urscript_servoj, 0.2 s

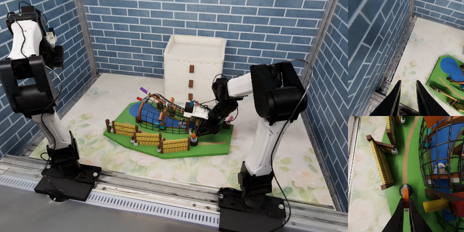R joints 24 90 51 -39 -30 -66, 238 -111 76, -3 54 -84, 100 3 -1, 11. L joints 31 71 81 -67 7 9, 261 446 288, 53 19 -82, 35 -94 1, 31. Camera -467 -153 704, 77 15 -62, 20 -98 0
servoj([0.4131, 1.5622, 0.8890, -0.6736, -0.5280, -1.1448]) # right
rq_move(226) # right
servoj([0.5458, 1.2318, 1.4224, -1.1677, 0.1190, 0.1642]) # left
rq_move(169) # left

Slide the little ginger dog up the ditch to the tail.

servoj([0.3633, 1.5579, 0.8952, -0.7325, -0.5140, -1.2374]) # right
rq_move(255) # right
